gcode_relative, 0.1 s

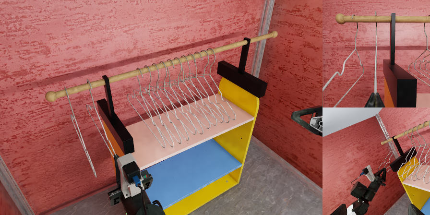R 212 -103 629, 56 81 18, 77 -43 -46, 70. L 409 268 522, 92 2 39, 2 -100 2, 2. Camera -2 351 952, 73 -37 -57, -47 -88 -3

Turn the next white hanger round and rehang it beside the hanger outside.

T1 G91 G1 X0.0 Y0.0 Z0.0 A0.0 B0.0 C0.0 S70.1
T2 G91 G1 X0.0 Y0.0 Z0.0 A0.0 B0.0 C0.0 S0.0
